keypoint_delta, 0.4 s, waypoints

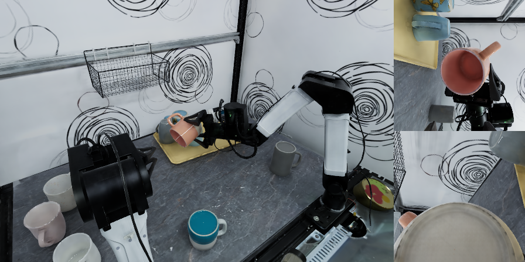R -24 439 709, -90 16 41, 24 96 16, 89. L -144 452 566, 50 7 86, 4 -100 6, 39. Camera 615, 0 54 84, 100 0 0

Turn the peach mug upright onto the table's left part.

R471496425543498554488426514 L506498498507487493508496497
